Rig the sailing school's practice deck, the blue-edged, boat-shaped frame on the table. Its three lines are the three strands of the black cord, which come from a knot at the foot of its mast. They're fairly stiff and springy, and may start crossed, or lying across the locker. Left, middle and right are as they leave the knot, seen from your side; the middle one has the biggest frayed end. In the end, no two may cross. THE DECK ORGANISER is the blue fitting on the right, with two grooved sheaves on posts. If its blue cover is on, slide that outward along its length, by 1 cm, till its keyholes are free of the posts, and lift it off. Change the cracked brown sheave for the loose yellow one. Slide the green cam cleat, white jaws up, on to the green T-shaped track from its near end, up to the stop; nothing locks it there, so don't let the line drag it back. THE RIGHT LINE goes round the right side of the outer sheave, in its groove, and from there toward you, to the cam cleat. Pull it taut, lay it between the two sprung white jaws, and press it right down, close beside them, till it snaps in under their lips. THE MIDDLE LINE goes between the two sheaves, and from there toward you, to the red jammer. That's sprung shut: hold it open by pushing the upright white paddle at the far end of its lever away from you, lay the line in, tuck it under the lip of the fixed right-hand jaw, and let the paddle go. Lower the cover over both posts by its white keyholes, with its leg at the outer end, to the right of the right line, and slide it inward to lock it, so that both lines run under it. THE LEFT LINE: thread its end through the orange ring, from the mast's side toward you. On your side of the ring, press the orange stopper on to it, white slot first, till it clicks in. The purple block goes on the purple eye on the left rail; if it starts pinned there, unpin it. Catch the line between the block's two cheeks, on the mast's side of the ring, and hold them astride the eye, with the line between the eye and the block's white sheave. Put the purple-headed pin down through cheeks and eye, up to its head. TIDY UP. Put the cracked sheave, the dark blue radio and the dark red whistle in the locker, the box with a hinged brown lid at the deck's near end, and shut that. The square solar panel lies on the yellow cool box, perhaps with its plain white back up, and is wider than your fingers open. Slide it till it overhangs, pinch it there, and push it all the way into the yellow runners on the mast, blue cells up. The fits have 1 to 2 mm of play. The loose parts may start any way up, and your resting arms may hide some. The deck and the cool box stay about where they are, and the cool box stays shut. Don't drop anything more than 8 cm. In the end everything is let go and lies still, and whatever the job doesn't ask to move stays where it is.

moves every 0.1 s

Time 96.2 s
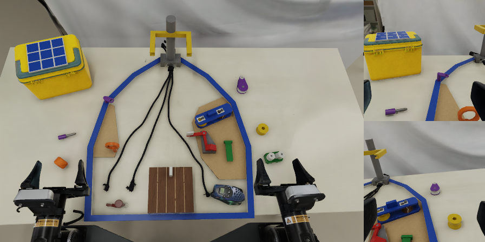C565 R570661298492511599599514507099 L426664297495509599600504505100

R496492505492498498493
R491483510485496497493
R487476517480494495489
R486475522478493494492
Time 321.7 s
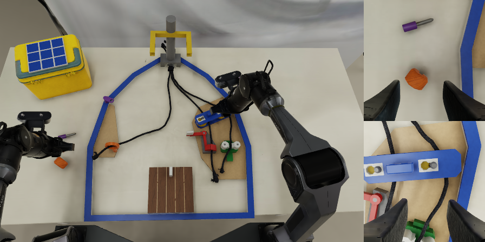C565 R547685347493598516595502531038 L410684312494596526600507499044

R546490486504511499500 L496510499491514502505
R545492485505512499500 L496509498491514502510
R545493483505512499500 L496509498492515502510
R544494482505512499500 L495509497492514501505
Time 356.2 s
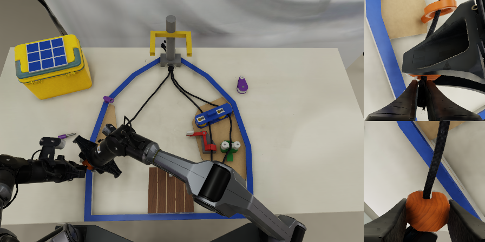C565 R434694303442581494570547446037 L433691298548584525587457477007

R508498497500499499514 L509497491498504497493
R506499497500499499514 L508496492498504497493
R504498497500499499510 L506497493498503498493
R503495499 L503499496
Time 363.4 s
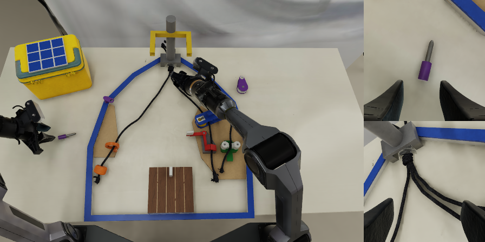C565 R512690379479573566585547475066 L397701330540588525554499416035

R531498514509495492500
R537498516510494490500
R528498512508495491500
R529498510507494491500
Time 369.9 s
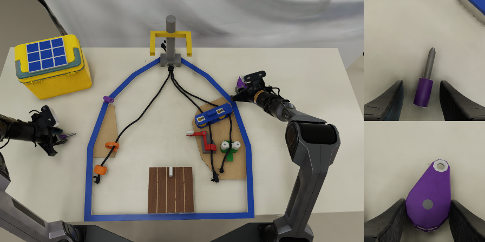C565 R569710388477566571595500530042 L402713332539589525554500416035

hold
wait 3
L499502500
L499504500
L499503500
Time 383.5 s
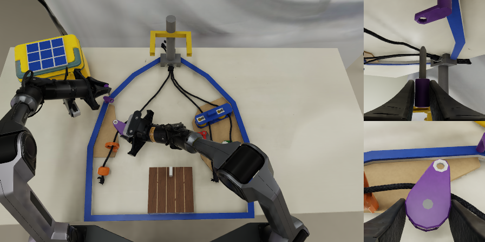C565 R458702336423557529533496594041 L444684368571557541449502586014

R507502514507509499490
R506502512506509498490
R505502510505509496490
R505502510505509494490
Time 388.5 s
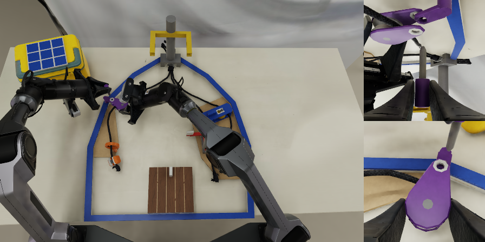C565 R453702360426566512517502599041 L444684368571557541449502586014

R493505503
R496506503
R498506502
R500506501
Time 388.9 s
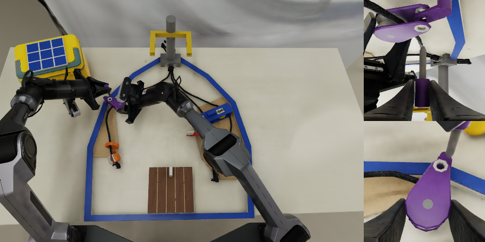C565 R452702360426566511517502599041 L444684368571557541449502586014

R501505501
R501505501
R501505501
R501504501
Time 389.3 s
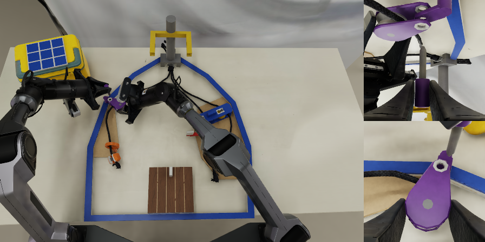C565 R452703360426566511517502599041 L444684368571557541449502586014

R501503501
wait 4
R501501502
R501501504
R501500504
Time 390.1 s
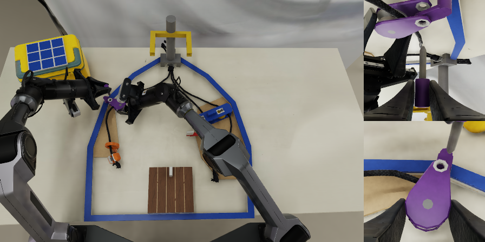C565 R451704360426566511517503599041 L444684368571557541449502586014

R501499503
R502498502
R502498501
R502498501
R502498501
R502498501
R502498501
R502498501
R501498501
R501498501
R501498501
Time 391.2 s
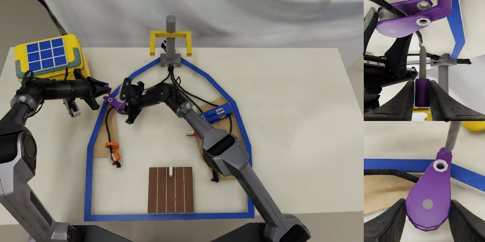C565 R452704361426567511517503599041 L444684368571557541449502586014

R501498501
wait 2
L499505500
L499509499500500502490
L498513499
L498514500500500503490
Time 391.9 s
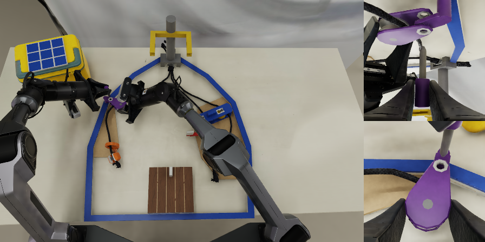C565 R452704361426566511517503599041 L444686367570558541449501586014

L499511500
L500506500
L500506500
L501507500
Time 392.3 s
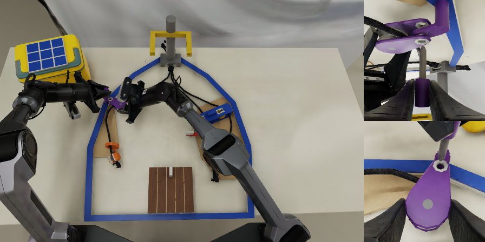C565 R452703361426566511517503598041 L443689367569559541449500586014

L501510500
L501511500
L501511501
L501511501
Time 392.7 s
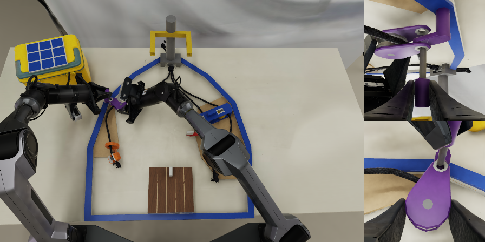C565 R452704361426567511517503598041 L443691367569559541449500586014

L500511500
L499512501
L499513501
L499512501
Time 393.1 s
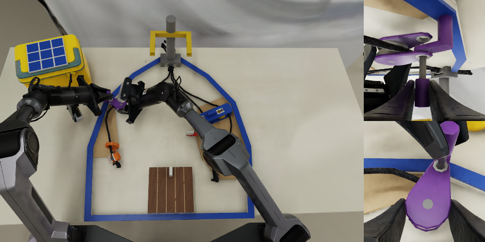C565 R452704361426567511517503598041 L444693367570559541449501586014

L499510501
L499507501
L499504501
L499503501
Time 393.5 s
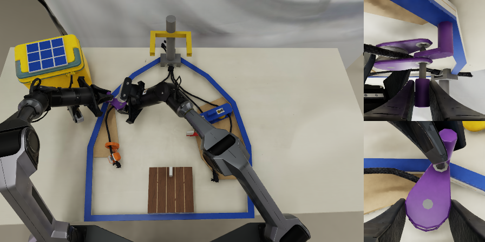C565 R452704361426567511517503598041 L444695367570559540449501586014

L499503501
L499503501
L499502501
L499502501
hold
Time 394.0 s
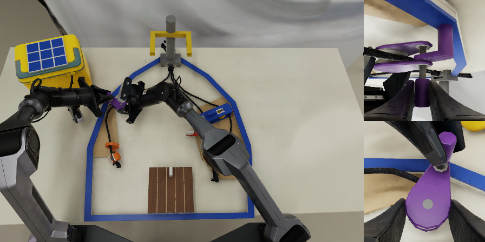C565 R452704361426567511517503598041 L444696367570559540449501586014

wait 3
R500500500 L500504500
R500501500 L500507500
R499502500 L500509500
R499502500 L500510500
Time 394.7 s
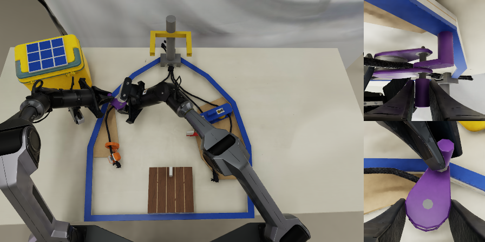C565 R452704361426567511517503598041 L444698367570559540450501586014

R500503500 L500509500
R500503500 L499509500
R499503500 L499508500
R499502500 L499507500
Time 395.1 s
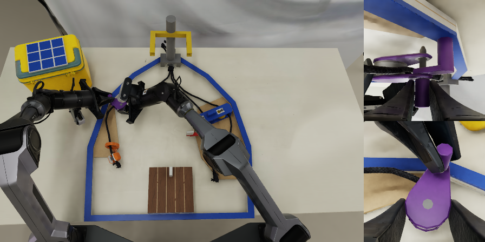C565 R452704361426567511517503598041 L444699367570559541450500587014

R499503500 L500507500
R499503500 L500506500499499499517
R499502500 L500506500498499499517
R499502500 L500506499498499499513
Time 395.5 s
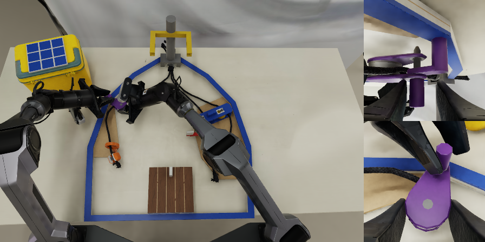C565 R452704361426567511517503599041 L443699368569559543448499585029

R499502500 L501507496
R499502500 L501507496
L502506496
R499502500500501500514 L501506496
R500502500500501500514 L501506497
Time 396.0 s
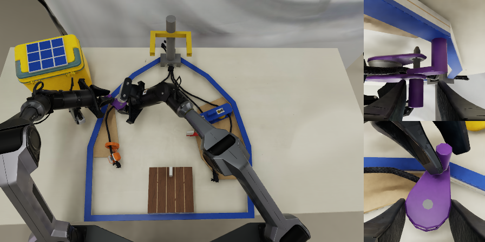C565 R452704361426566512517502598048 L443699368569558543448500585029

R500502500499501500512 L500505497
R501502497 L500504498
R501502496 L500504498
R501503496 L500504498
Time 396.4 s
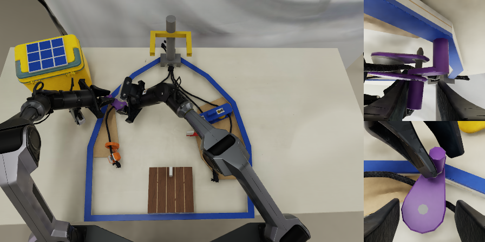C565 R452704362426566513519502598054 L443699368570558542448500585029

R501502496 L499504498
R501502497 L500504498
R500501498 L500504498
L500504498
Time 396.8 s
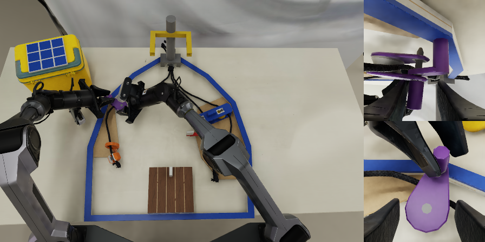C565 R452704361426566511518503598054 L443699368570558542448500585029

L499504498
R501503500 L499504498
R501502500 L500504498
L500504498
L500504498
L500504498
L500504498
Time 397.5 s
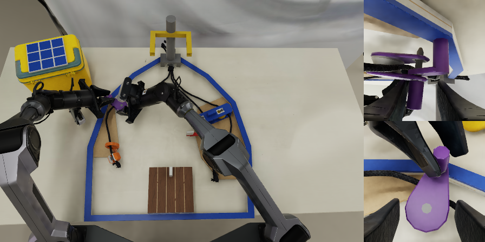C565 R452704361426566511518503598054 L443699368570558542448500585029

L499504498
L499504498
L499504498
L500504498
L500504498
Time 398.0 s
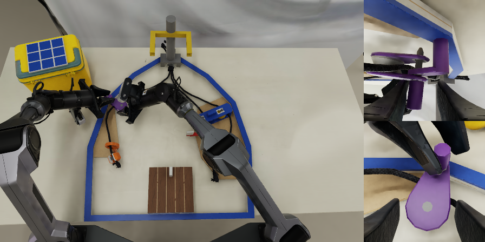C565 R452704361426567511518503598054 L443699368570558542448500585029

R511490501 L499501499499500501513
R523481501500501499500 L499498500499500501513
R524477504 L499497500500501501507
R529472512501506501500 L494491499
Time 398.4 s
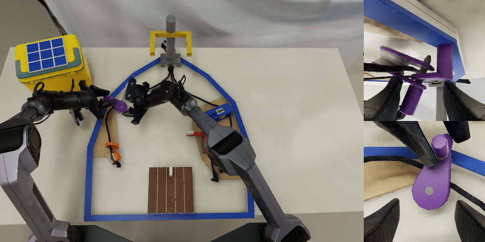C565 R458702360429569509517505598054 L443701367570559541448503585042

R534473517500510500500 L488485497
R539476518499512499500 L485481495
R529481515499509500500 L485481496
R532482514499510499500 L485469496
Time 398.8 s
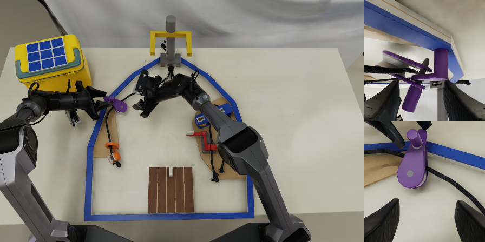C565 R468696363431571514526506596054 L440700365569560539449502586042

R536483512498510498500 L488455497
R542481513498512497500 L488443498504499499500
R533484513499510498500 L493446501505499498500
R534485511499510498500 L496442504507500499495
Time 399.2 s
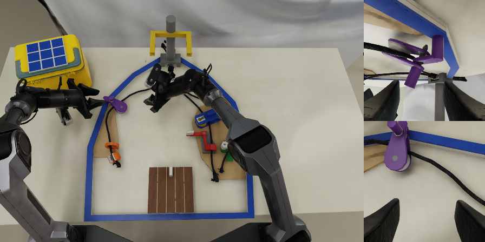C565 R479692366435574518536508593054 L436693363568562539448504585042

R537485509498511498500 L499438506508501501495
R543484508498513497500 L499431507509502502500
R534485509499510498500 L500441506508502501500
R535485508499511498500 L500451506509504503500
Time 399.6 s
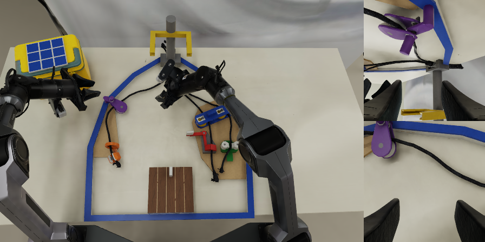C565 R490689367440577523545509589054 L434682365567562540449499586038

R538486505498511498500 L498459507511506506500
R544485503497513497500 L496460509513507509500
R534487504499510498500 L498463507512506507500
R535488502499511498500 L498466506512506507494
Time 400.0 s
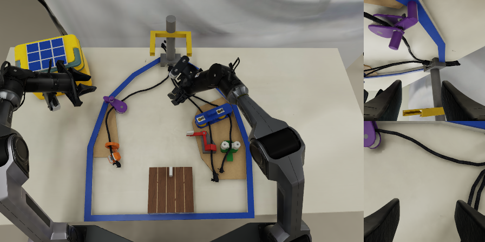C565 R500686368445579526554511583054 L432678368563565541453490588038

R538488499498512498500 L498466507512508508494
R545487499498513497500 L497466509513509510500
R535488502499511498500 L499469507511507508500
R535489500499511498500 L499473507511507508500
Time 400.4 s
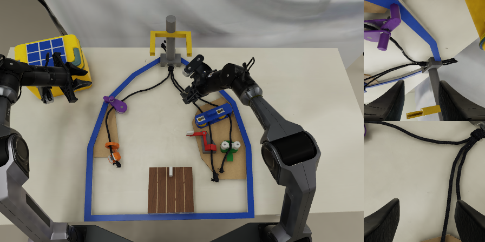C565 R513683367451582529564511576054 L429674370559569543461478589033

R537490496499512498500 L499475508511508508500
R544489493498514498500 L497474510512509510500
R535490497499511498500 L499475507510507507500
R535490496499511498500 L499475507510507508494
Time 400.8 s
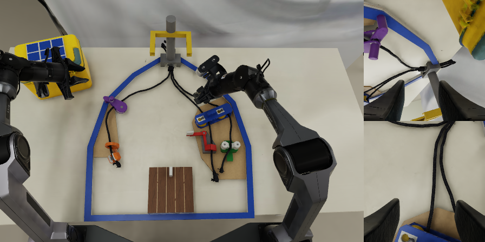C565 R524681364457584532573512568054 L426673373555572544469469590031

R537491493499512498500 L499475508511508509494
R543491489498514498500 L497474510512509511500
R534492493499511498500 L499475507510508508500
R533492492499511498500 L499475507510508508500
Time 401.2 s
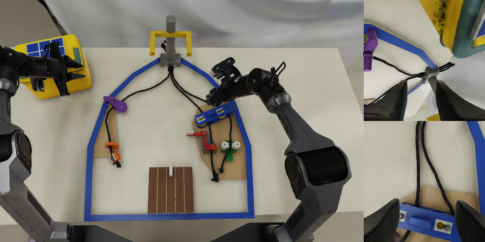C565 R535679361463586534580512558054 L424672376550574545479460589027

R536493488499512498500 L498475507510508509500
R542493484498515497500 L496474509511509511500
R532494489499512498500 L499475507510507508500
R532494488500512498500 L499475507510507508494
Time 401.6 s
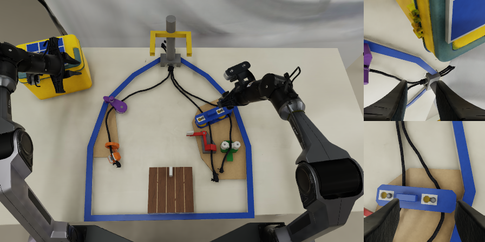C565 R545678356469588536587511548054 L421672378545576546489454588027

R534495484499512498500 L498474508510508509494
R540495480499514497500 L496473510511509511500
R531495487500511498500 L498474507510507508500
R530496485500512498500 L498475507509507509500
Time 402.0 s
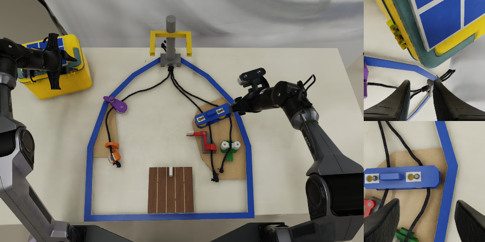C565 R555677350476590537592510537054 L419671381540578548500448585022

R532497481499513498500 L498474508510508510500
R537497477499515497500 L496473509511509512500
R529497484500512497500 L498474507509507508500
R528498482500512498500 L498474507509507509494
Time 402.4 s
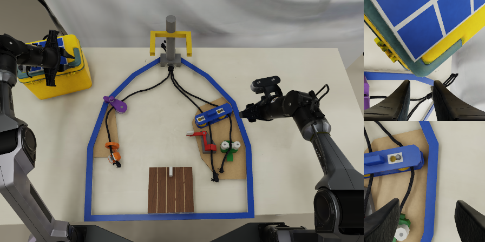C565 R565677343483591537597508524054 L416670383535580549513444582021

R529499478500513498500 L497473508510507510494
R534500473499515497500 L496472509511509512500
R526499481500512497500 L498472507509507509500
R525500479500512497500 L497472508510507509500
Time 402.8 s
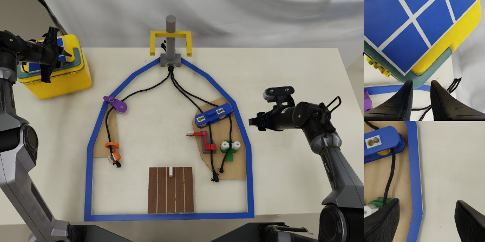C565 R573677335491593537599506511054 L413669386529581551524442578016

R526501475500513498500 L497472508510507510500
R530502469500515497500 L496472509510508512500
R523501479500512498500 L498472508509506509500
R522502478500512497500 L497471508509507510494
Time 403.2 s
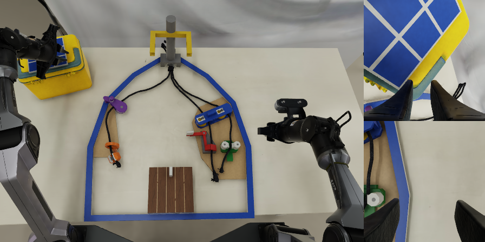C565 R580678326497593536600504499054 L410669388524582553535442574016

R523503474500513497500 L496471508510507511494
R527505467500516497500 L495470509510508513500
R521503476501512498500 L498471506509506509500
R513501489501507498500 L495469509510507512500
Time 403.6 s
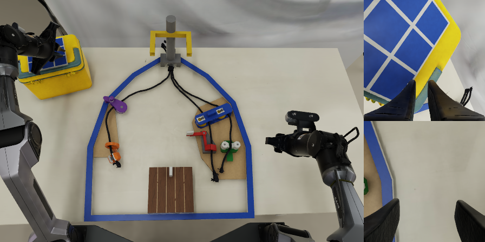C565 R587680316504594534599501484054 L407668391518582555547444568011

R506498499502503499500 L492468511511509516500
R504497502 L488465514513510520500
R504497502 L486464514513511522500
R504498502 L486463515513510522495
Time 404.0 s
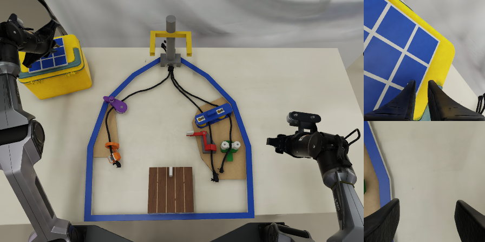C565 R588680316505594534599501483054 L401666395507581559564451559009

R503499502 L485462515513510523495
L485461514513509523494
L485460514512509523500
L485459513512509524500
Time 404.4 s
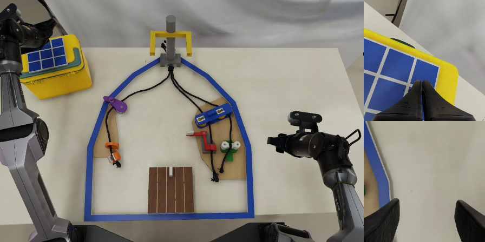C565 R588679316505593535598501483054 L396663399495577563579464550000

L486460512511508524500
L487462510510508524500
L487461512511508524500
L487466512511508524500
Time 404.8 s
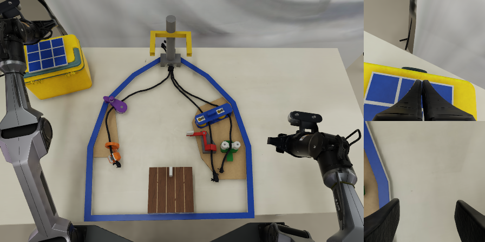C565 R588679316505593535598501483054 L389660403482572567590484541000

L487470513511507524500
L493482509509505516500
L499485504509503509500
L503483501509502504500
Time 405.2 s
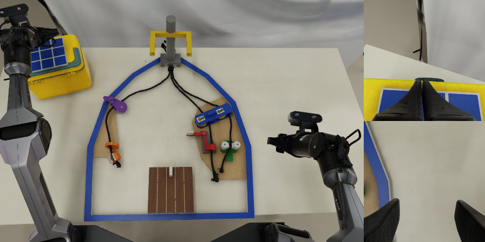C565 R588679316505593535598501483054 L384668405473567569594502535000

L505479499509502502500
L506475499509501501500
L506472498509501500500
L506470498509501500500
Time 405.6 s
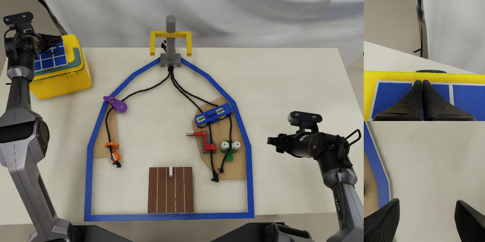C565 R588679316505593535598501483054 L385673404473566570594503533000

L506469499509501500500
L506469499509500500500
L505470499508500500500
L505470499508500500500
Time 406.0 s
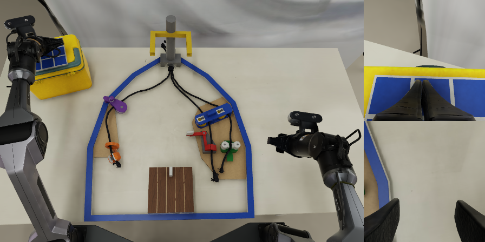C565 R588679316505593535598501483054 L385674404473565571594503533000

L505469499508500499500
L505469500507500499500
L505469500506500499500
L505469500506500499500
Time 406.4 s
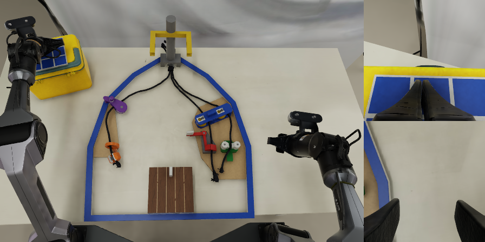C565 R588679316505593535598501483054 L385674404473564572594503533000

L504469500506500499500
L504469500506500499500
L504472500505500499500
L504479500504500499500
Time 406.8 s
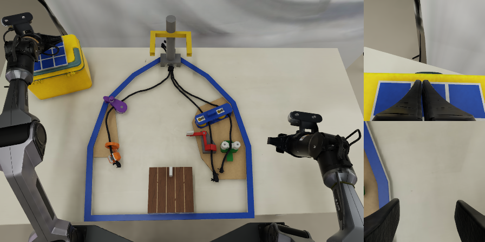C565 R588679316505593535598501483054 L386670404473562574594503533000

L503488501
L501495501
hold
hold
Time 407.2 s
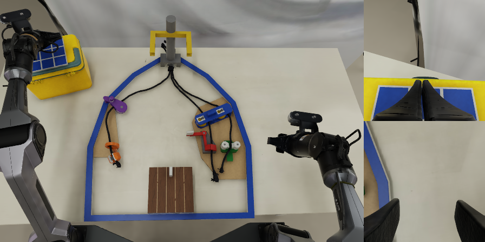C565 R588679316505593535598501483054 L386666404473560575595501533000

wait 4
L500502500
L499502500
hold
hold
L498508510499500500500
L496515521498501499500
L496521525497502499500
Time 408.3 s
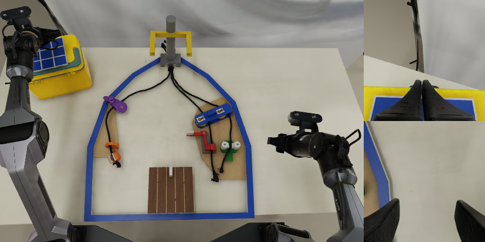C565 R588679316505593535598501483054 L386667408474560576595500533000

L497525522495502499500
L498524512496502499500
L499520504497501500500
L500517501
